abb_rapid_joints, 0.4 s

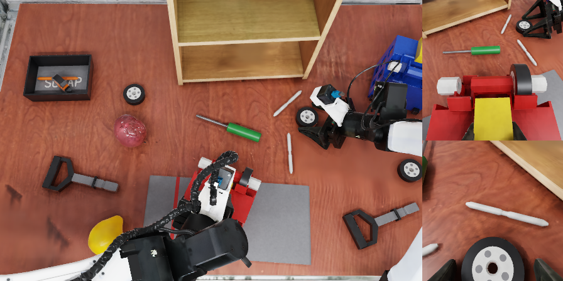R joints -6 118 55 7 -49 -49, 420 -217 13, 43 72 -55, 86 -51 0, 73. L joints -73 79 46 -17 -37 -35, 197 5 146, 72 -32 -62, -41 -91 -1, 30. Camera 22 22 855, 37 0 -93, 0 -100 0
T_ROB_R: MoveAbsJ [-5.6,118.4,55.0,6.7,-48.8,-49.4], vmax, fine, tool0;
T_ROB_R: g_MoveTo 73.1;
T_ROB_L: MoveAbsJ [-72.6,79.1,46.2,-16.8,-36.6,-34.6], vmax, fine, tool0;
T_ROB_L: g_MoveTo 30.0;

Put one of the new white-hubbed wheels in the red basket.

T_ROB_R: g_MoveTo 11.1;
T_ROB_L: g_MoveTo 0.0;
